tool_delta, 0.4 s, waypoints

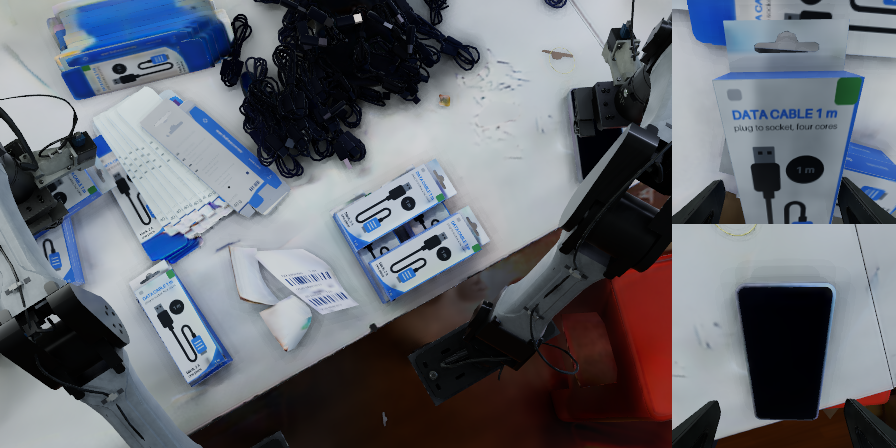R 400 1013 350, -2 100 -2, 100 2 6, 92. L -420 1005 236, 0 100 0, 58 0 -82, 79. Camera 1078, 0 98 20, 100 0 0

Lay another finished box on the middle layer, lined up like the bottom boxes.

R500500499500501500500 L498504504498500499491
